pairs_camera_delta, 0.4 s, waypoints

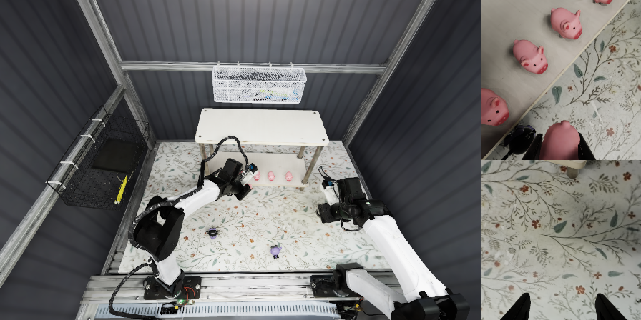R 331 200 800, -11 26 96, 97 -16 15, 58. L 28 123 904, 50 18 84, 62 60 -50, 29. Camera 885, 1 -64 -77

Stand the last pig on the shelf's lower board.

R: position x=+1 y=+0 z=+0 rotation rx=+0.1 ry=+0.6 rz=-0.1 grip=+1 | L: position x=-46 y=-44 z=-2 rotation rx=+4.2 ry=-13.1 rz=-19.6 grip=-7
